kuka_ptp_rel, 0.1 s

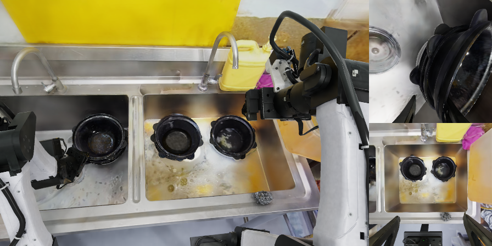R joints -13 79 98 -85 -6 -11, 278 -275 563, 44 1 -90, -1 -100 -1, 92. L joints 10 134 39 38 21 -52, 370 234 126, 56 -26 -79, 64 -47 61, 39. Camera -17 -1 1000, 51 -16 -84, -11 -99 12

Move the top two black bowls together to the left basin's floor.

L: PTP_REL {A1 0.03, A2 -0.01, A3 -0.31, A4 0.56, A5 0.04, A6 -0.09}
L: GRIP(39.8)
